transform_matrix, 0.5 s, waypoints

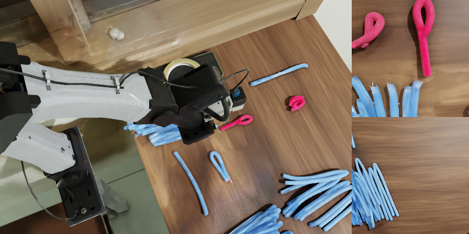R 280 -272 313, 48 -3 -88, -3 -100 1, 92. L 309 207 44, 43 -3 -90, -8 -100 0, 33. Camera 154 4 758, 13 32 -94, 92 -38 0
right matrix: 0.876 -0.034 0.482 0.280 -0.024 -0.999 -0.028 -0.272 0.483 0.013 -0.876 0.313; gripper: 0.092
left matrix: 0.902 -0.077 0.426 0.309 -0.070 -0.997 -0.032 0.207 0.427 0.000 -0.904 0.044; gripper: 0.033

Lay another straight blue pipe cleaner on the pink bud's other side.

right matrix: 0.875 -0.034 0.483 0.280 -0.024 -0.999 -0.028 -0.272 0.484 0.012 -0.875 0.313
left matrix: 0.897 -0.071 0.436 0.296 -0.062 -0.997 -0.036 0.202 0.437 0.005 -0.899 0.040; gripper: 0.034
